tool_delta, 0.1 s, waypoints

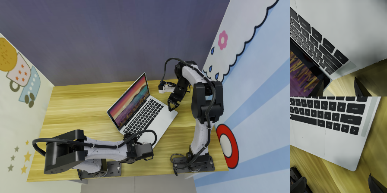R 142 783 438, -25 92 -30, 43 39 82, 89. L -109 840 264, -17 74 64, -21 61 -76, 45. Camera 867, -2 84 54, 100 2 0

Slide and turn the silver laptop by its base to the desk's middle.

R500500500500501500499 L493504505500497502500
